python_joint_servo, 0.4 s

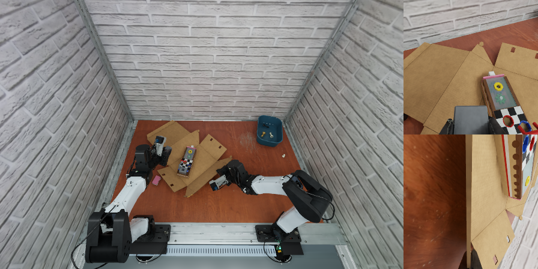R joints 41 92 33 21 0 -91, 297 -40 58, 58 52 -63, 47 42 78, 2. L joints 1 66 33 6 21 11, 357 240 180, 83 -36 -43, -40 -92 0, 30. Camera -124 64 901, 63 -1 -78, 0 -100 1
right.servo_j([0.723, 1.607, 0.575, 0.359, -0.003, -1.589])
right.gripper.move(0.002)
left.servo_j([0.010, 1.150, 0.574, 0.111, 0.373, 0.185])
left.gripper.move(0.030)

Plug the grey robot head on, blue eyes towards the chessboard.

right.servo_j([0.945, 1.535, 0.500, 0.327, 0.353, -1.295])
right.gripper.move(0.000)
left.gripper.move(0.024)
